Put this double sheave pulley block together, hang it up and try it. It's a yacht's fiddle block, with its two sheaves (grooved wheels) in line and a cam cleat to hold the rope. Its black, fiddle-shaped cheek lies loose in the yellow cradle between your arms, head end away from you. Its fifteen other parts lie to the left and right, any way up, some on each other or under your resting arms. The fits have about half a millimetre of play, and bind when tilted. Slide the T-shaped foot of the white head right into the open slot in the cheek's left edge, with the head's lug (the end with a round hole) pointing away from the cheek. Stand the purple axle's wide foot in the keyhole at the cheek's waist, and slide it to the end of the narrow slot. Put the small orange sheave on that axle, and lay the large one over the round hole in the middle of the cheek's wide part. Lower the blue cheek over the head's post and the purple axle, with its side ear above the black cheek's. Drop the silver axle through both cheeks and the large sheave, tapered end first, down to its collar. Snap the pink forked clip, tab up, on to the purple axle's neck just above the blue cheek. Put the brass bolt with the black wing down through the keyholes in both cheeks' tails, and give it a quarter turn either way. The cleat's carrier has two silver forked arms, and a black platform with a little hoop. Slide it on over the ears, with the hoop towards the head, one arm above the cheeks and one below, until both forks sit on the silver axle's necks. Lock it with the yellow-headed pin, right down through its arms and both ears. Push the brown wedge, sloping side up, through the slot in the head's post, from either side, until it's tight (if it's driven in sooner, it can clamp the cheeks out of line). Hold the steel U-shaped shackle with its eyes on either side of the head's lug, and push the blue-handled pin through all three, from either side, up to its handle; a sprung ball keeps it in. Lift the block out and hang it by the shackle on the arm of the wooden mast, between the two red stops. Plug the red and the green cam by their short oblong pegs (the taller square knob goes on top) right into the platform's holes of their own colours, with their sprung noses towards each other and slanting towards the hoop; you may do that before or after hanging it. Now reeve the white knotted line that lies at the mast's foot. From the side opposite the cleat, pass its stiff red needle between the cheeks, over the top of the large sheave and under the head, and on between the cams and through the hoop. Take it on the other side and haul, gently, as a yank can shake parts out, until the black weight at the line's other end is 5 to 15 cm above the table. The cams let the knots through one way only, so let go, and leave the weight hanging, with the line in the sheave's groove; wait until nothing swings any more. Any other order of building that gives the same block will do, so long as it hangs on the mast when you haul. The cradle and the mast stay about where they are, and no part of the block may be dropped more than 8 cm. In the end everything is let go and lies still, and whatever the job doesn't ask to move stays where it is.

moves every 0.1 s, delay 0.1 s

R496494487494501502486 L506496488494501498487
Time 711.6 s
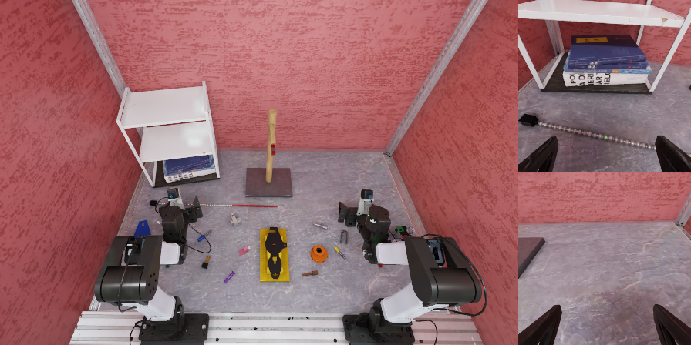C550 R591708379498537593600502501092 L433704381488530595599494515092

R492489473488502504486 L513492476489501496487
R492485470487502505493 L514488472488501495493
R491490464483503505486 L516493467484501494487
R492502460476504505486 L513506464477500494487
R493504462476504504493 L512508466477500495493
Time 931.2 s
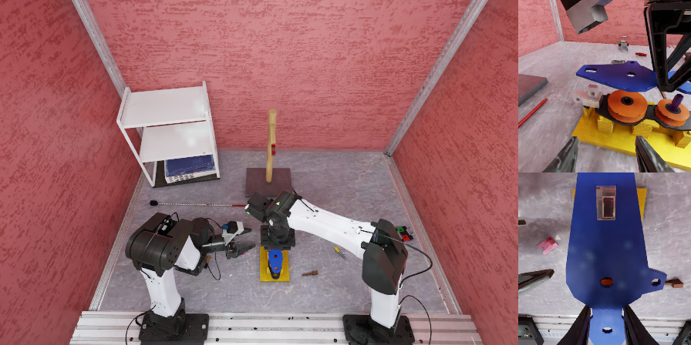C550 R516704333498600500600502499032 L498711345596518524524501403054

R501511500
R501511500
R501511500
R501512500
R501512500
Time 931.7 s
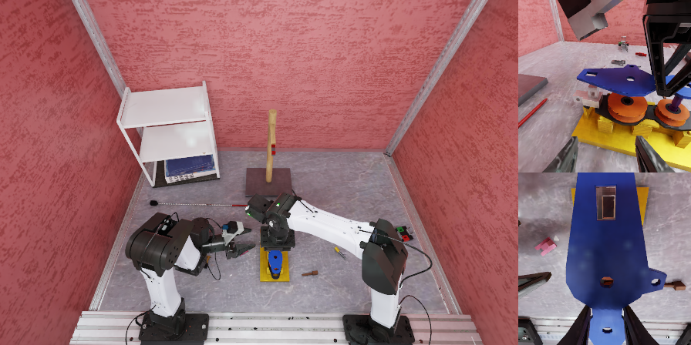C550 R516705333498600500600502499032 L498711345596518524524501403054

R501512500
R501512500
R501513499
R501514499
R501514499
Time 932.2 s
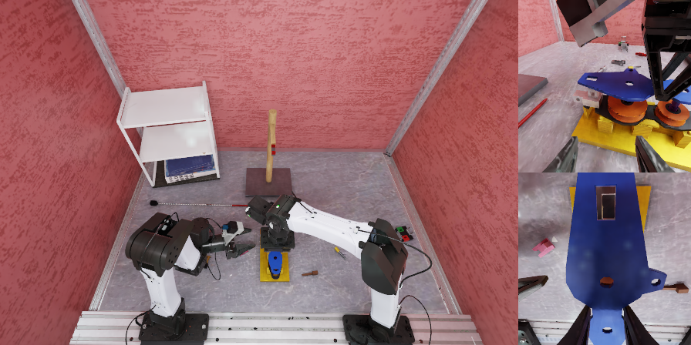C550 R516707333498600500600502499032 L498711345596518524524501403054

R501513499
R501513499
R501512499
R501510499
R501509499
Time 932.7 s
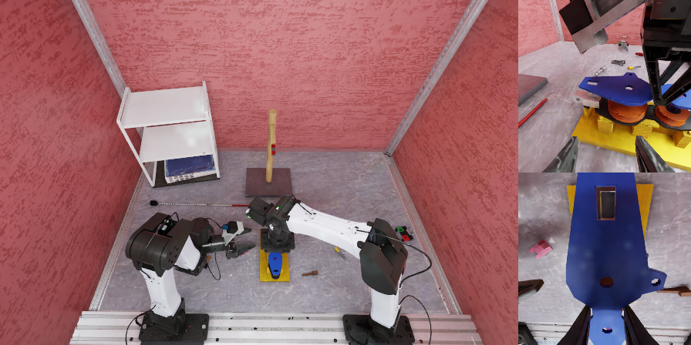C550 R516709333497600500600503499032 L498711345596518524524501403054

R501509499
R502509499
R501508499
R500505499
R500503500
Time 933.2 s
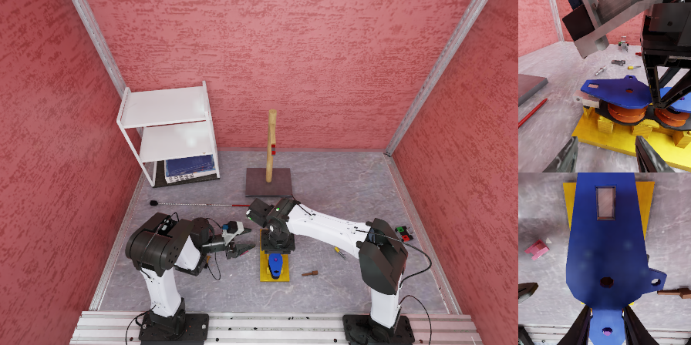C550 R516710333497600500600503499032 L498711345596518524524501403054

R501503500
R500502499
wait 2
R501504500
R501506500
R501507500
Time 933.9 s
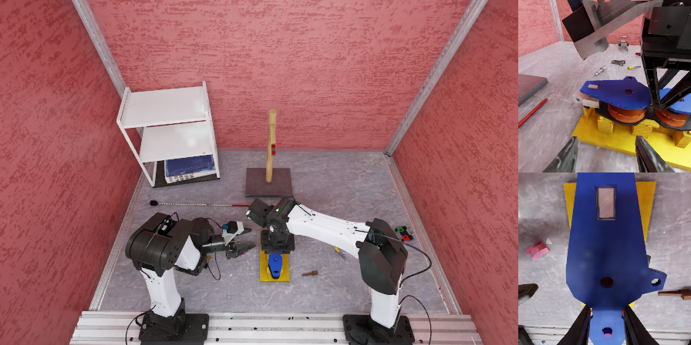C550 R516711333497600500600503499032 L498711345596518524524501403054

R501508501500501499490
R501508500
R501508500499501498490
R502508499
R502507499
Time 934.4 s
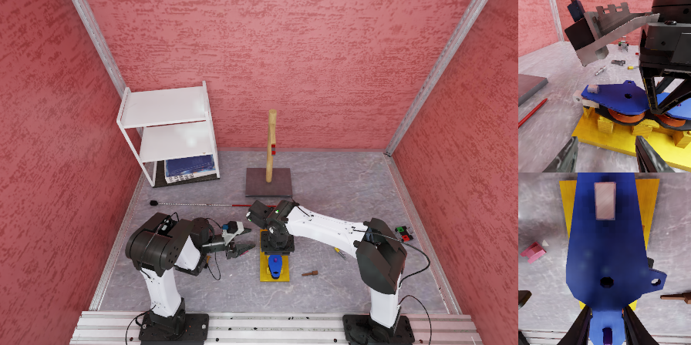C550 R516713333498600500600502499032 L498711345596518524524501403054

R502505499
R502503499
R502503499
R502502499
R502502499
R502502499
R502502499
R502502499
R502501499
hold
R501501499
R501501499
hold
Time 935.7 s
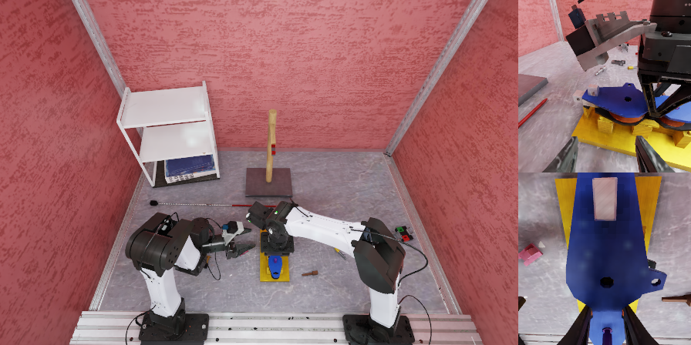C550 R516714333498600500600502499032 L498711345596518524524501403054

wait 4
R501500500
R500499500500500500490
R500499500500500500514
R500499500500500500508
R500499500500500500505
R498497502
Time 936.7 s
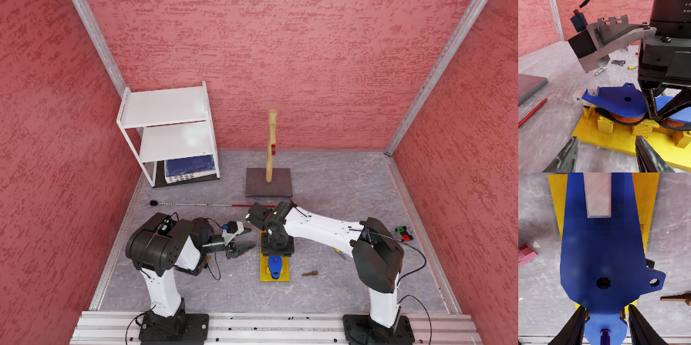C550 R517715332500600499600500498040 L498711345596518524524501403054

R497496502
R497496502
R497496502
R497491502
R498486502
R498479503
R499474504
R505470507501496504500
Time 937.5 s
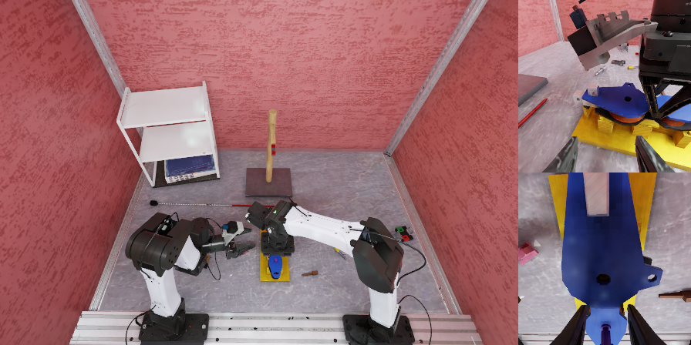C550 R517713332501600498600499498040 L498711345596518524524501403054

R511469509500493505500
R521477512499486508500
R527485517499481512500
R532495518499476514500
R530502518500473515500
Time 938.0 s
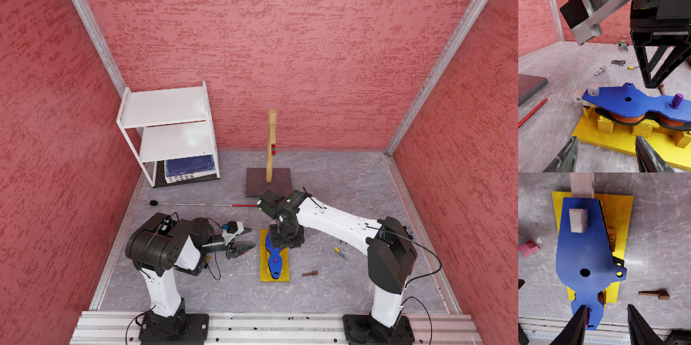C550 R527708337495600495599505509040 L498711345596518524524501403054

R525504519503471517500
R521503520506470519500
R521501521509470520500
R520500524511471521500
R520500525514471521500
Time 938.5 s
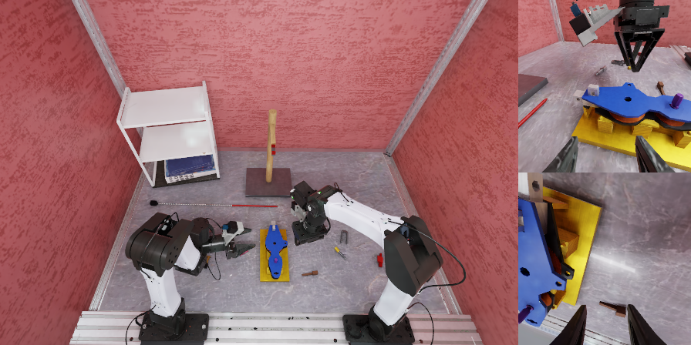C550 R543712343482598492591519535040 L498711345596518524524501403054

R520501524516471520500
R520501524518472519500
R519500524520472519500
R519499525522473518500
R518498525524473517500
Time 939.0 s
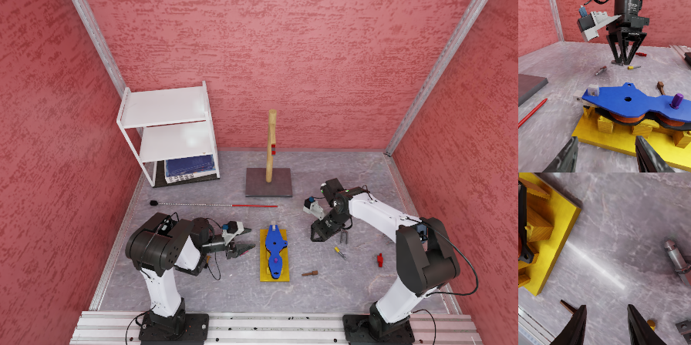C550 R555716349469595497577527557040 L498711345596518524524501403054

R518498525525474515489
R517497525526475514489
R508495520521480511494
R507495518521482509500
R506496517520483508500
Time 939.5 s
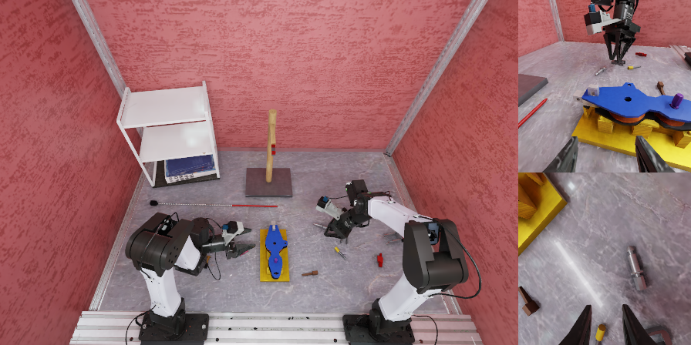C550 R566719355457590508559521578030 L498711345596518524524501403054

R508498514518485508500
R505496513515488507500
R503496512513489506500
R501498510512490506500
R502499508511491506500
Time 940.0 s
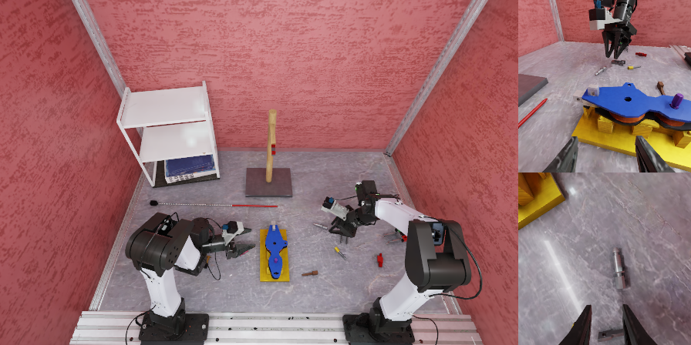C550 R570718359453587516547509588030 L498711345596518524524501403054

R503501508510492506500
R502501507509492505500
R502501508509492505500
R501500507509493505500
R499499505507495505500
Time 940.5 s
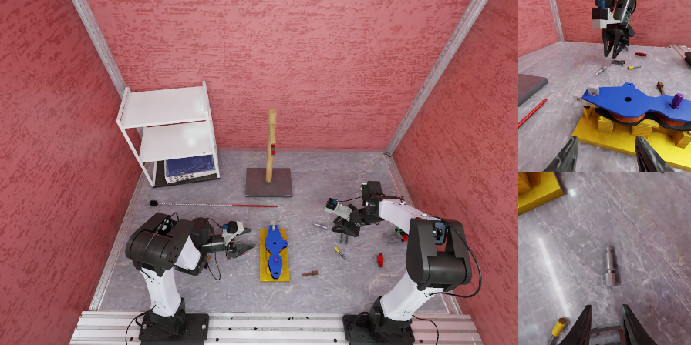C550 R574719361451585520541503591030 L498711345596518524524501403054

R496499503505496505500
R495498503504497505500
R495498503503497505500
R495499502503498505500
R496499501502498504500
